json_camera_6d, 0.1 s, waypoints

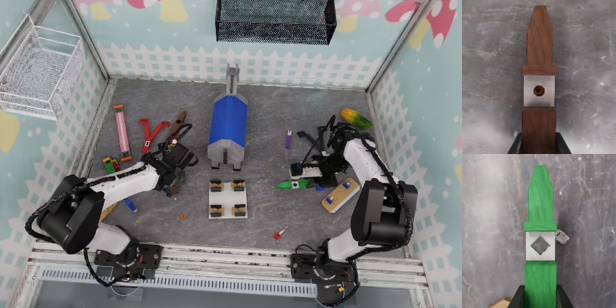R 255 92 935, -37 49 79, -11 -87 49, 24. L -207 84 989, -13 11 99, 97 -21 15, 24. Camera 944, 1 -49 -87
{"right": {"position": [0.255, 0.092, 0.935], "rotation": [-0.922, -0.092, -0.377, -0.112, -0.867, 0.486], "gripper": 0.024}, "left": {"position": [-0.207, 0.084, 0.989], "rotation": [-0.221, -0.972, 0.079, 0.966, -0.208, 0.151], "gripper": 0.024}}

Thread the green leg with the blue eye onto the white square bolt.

{"right": {"position": [0.255, 0.092, 0.935], "rotation": [-0.921, -0.089, -0.378, -0.115, -0.867, 0.485], "gripper": 0.001}, "left": {"position": [-0.207, 0.087, 0.994], "rotation": [-0.226, -0.971, 0.080, 0.965, -0.212, 0.154], "gripper": 0.000}}
